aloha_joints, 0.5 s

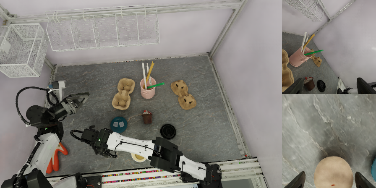R joints 69 137 118 -61 2 7, 182 168 42, 8 15 -99, 88 -47 -1, 75. L joints 12 81 43 51 75 -63, 354 208 303, 45 -89 4, -57 -25 78, 80. Camera 54 -17 895, 43 -2 -90, -9 -100 -2
[0.209, 1.415, 0.749, 0.888, 1.303, -1.108, 0.87, 1.209, 2.393, 2.065, -1.072, 0.030, 0.123, 0.82]

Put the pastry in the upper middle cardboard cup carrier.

[0.209, 1.415, 0.749, 0.888, 1.303, -1.108, 0.87, 1.202, 2.392, 2.039, -1.064, 0.037, 0.124, 0.55]
